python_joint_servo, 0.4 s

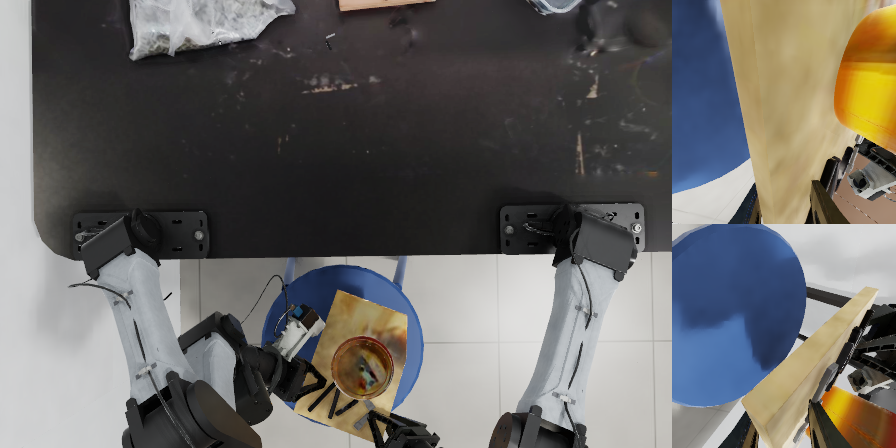R joints 157 160 103 -49 48 11, -316 -38 -151, 47 61 -64, 24 61 76, 35. L joints -147 146 29 70 -22 -116, -249 73 -155, -33 -65 -68, -24 -64 73, 34. Camera 6 -18 874, 1 5 -100, -2 -100 -5
right.servo_j([2.733, 2.797, 1.796, -0.856, 0.843, 0.194])
right.gripper.move(0.035)
left.servo_j([-2.558, 2.550, 0.511, 1.214, -0.376, -2.018])
left.gripper.move(0.034)

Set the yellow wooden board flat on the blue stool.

right.servo_j([2.728, 2.962, 1.892, -0.769, 0.832, 0.179])
right.gripper.move(0.024)
left.servo_j([-2.557, 2.824, 0.630, 1.371, -0.353, -2.002])
left.gripper.move(0.024)
